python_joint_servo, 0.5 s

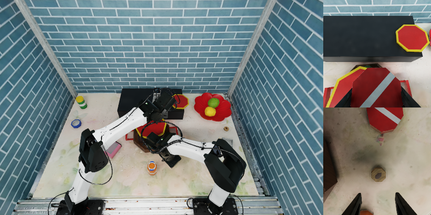R joints 51 97 62 -56 15 100, 212 -116 65, 18 -19 -97, -76 -65 -1, 48. L joints -50 125 124 -56 -33 -40, 417 -44 222, 71 0 -70, 1 -100 1, 57. Camera -120 -52 890, 64 -2 -77, -1 -100 1
right.servo_j([0.891, 1.693, 1.085, -0.986, 0.261, 1.752])
right.gripper.move(0.048)
left.servo_j([-0.865, 2.182, 2.170, -0.970, -0.574, -0.700])
left.gripper.move(0.057)

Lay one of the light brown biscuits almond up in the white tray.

left.servo_j([-0.868, 2.156, 2.058, -0.872, -0.581, -0.697])
left.gripper.move(0.045)
